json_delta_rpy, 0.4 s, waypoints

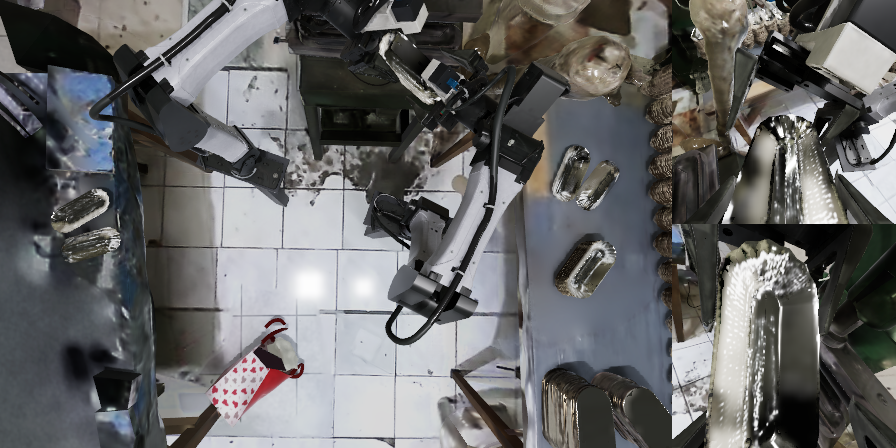R 224 -113 284, 47 80 -37, 85 -29 45, 91. L 216 -53 323, -6 -87 -49, -100 8 -3, 67. Camera -122 -42 860, 7 0 -100, 34 -94 3

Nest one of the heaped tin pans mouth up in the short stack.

{"right": {"position": {"x": -2.3, "y": 1.7, "z": 0.7}, "rotation": {"roll": 0.6, "pitch": -0.1, "yaw": 0.8}, "grip": 1.00}, "left": {"position": {"x": 0.6, "y": -1.6, "z": 2.3}, "rotation": {"roll": 1.5, "pitch": -24.5, "yaw": -13.4}, "grip": 0.29}}
